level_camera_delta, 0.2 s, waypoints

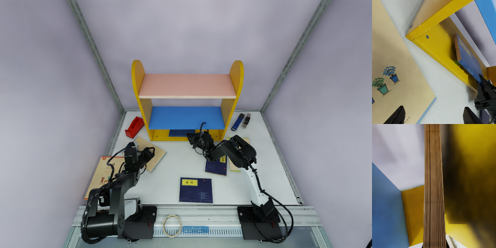R 21 840 595, -68 20 71, 2 97 -26, 10. L -211 797 442, 27 49 83, 67 -71 20, 59. Camera 894, 1 77 64, 100 -1 0

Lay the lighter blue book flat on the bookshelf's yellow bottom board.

R505522509493500490490 L491478539522501524501
